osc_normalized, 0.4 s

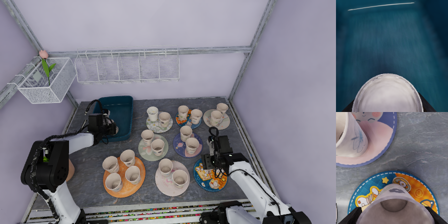R 245 -287 71, 41 3 -91, 7 -100 0, 76. L 503 265 62, 75 -6 -66, -7 -100 0, 59. Camera -63 -49 818, 65 -4 -76, -6 -100 0

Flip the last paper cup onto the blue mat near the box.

[-0.069, 0.038, 0.184, 0.061, 0.082, -0.008, -0.88, -0.029, 0.000, 0.124, 0.003, 0.055, 0.001, -0.04]
